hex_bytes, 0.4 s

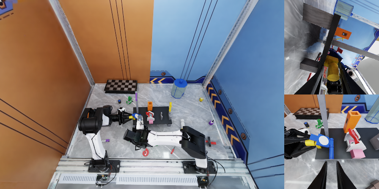R -19 793 376, -1 53 85, 100 0 2, 21. L -99 815 453, 99 3 10, 0 -94 33, 39. Camera 897, -1 77 64, 100 1 0

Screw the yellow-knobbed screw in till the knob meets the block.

800800800800800800C6D8008018047FD7F8806951
